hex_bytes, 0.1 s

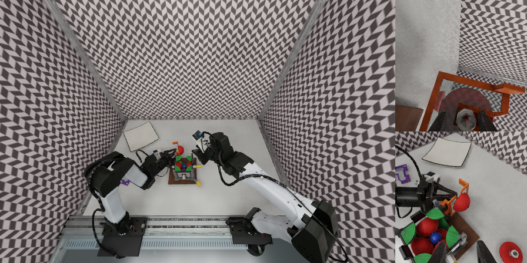R -14 554 342, -65 53 54, 64 1 77, 30. L -146 707 415, 58 18 79, -6 -96 26, 31. Camera 799, -1 77 63, 100 1 0

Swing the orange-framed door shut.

800800800800800800ABB8007FF7B87F8805800A94
